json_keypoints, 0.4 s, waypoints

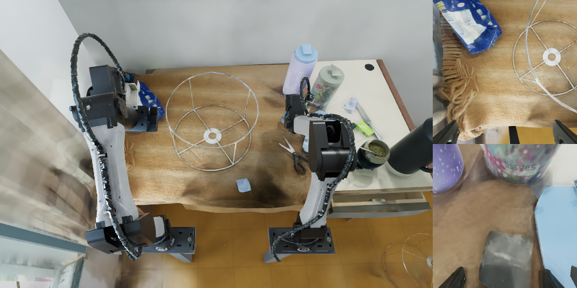R 473 -291 22, 55 -41 -73, -58 -81 2, 75. L 278 270 311, 49 -2 -87, -2 -100 0, 93. Camera -127 36 914, 48 2 -88, 1 -100 -2
{"right": {"points": [406.8, -241.9, 109.5, 500.4, -252.1, 21.1, 444.9, -329.8, 22.8]}, "left": {"points": [219.3, 271.5, 415.4, 276.3, 213.1, 310.8, 279.1, 326.2, 310.3]}}

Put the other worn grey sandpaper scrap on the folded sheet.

{"right": {"points": [401.3, -239.7, 98.2, 491.3, -249.0, 6.0, 436.4, -327.4, 10.0]}, "left": {"points": [219.2, 271.5, 415.4, 276.2, 213.0, 310.8, 279.1, 326.2, 310.3]}}
